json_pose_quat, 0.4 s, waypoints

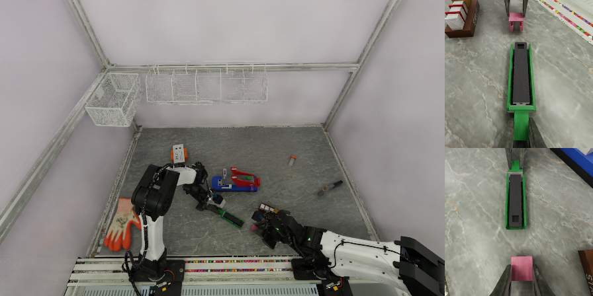R 139 -80 36, 38 62 -69, 86 -51 2, 23. L 222 75 20, -41 -69 -60, -86 51 0, 14. Camera -118 54 881, 63 0 -78, -1 -100 -1
{"right": {"position": [0.139, -0.080, 0.036], "rotation": [0.188, -0.798, -0.456, -0.346], "gripper": 0.023}, "left": {"position": [0.222, 0.075, 0.020], "rotation": [0.389, 0.442, -0.778, 0.221], "gripper": 0.014}}

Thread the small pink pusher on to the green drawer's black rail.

{"right": {"position": [0.150, -0.065, 0.038], "rotation": [0.198, -0.790, -0.447, -0.370], "gripper": 0.000}, "left": {"gripper": 0.000}}
